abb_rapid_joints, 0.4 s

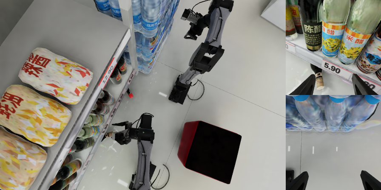R joints -84 93 95 -86 -26 -84, 112 -600 220, 46 -3 -89, 2 -100 5, 92. L joints -71 91 64 -66 -74 -103, 245 115 198, 91 34 -26, 38 -91 15, 65. Camera 128 4 957, 8 -17 -98, -90 -43 0
T_ROB_R: MoveAbsJ [-83.7,92.9,94.8,-86.0,-26.4,-84.4], vmax, fine, tool0;
T_ROB_R: g_MoveTo 92.0;
T_ROB_L: MoveAbsJ [-70.8,91.4,64.1,-66.3,-74.2,-103.2], vmax, fine, tool0;
T_ROB_L: g_MoveTo 65.1;

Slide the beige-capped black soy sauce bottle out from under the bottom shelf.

T_ROB_L: MoveAbsJ [-68.6,105.0,66.6,-79.4,-63.2,-115.3], vmax, fine, tool0;
T_ROB_L: g_MoveTo 65.8;
